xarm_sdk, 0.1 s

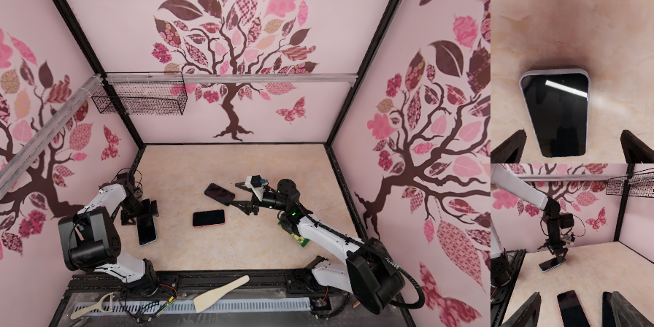R 241 -21 258, 25 97 -4, 97 -25 -2, 67. L 250 382 54, 0 -3 -100, 34 -94 3, 92. Camera -130 -45 877, 64 -2 -77, -2 -100 0
right.set_servo_cartesian([241.2, -21.5, 257.7, -150.6, -87.5, 46.4])
right.set_gripper_position(615)
left.set_servo_cartesian([249.5, 382.2, 53.8, 178.4, 0.3, 20.1])
left.set_gripper_position(842)

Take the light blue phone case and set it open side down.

right.set_servo_cartesian([241.2, -21.5, 257.8, -151.5, -87.6, 47.2])
right.set_gripper_position(609)
left.set_servo_cartesian([241.7, 386.2, 46.1, 179.8, 1.4, 21.1])
left.set_gripper_position(850)
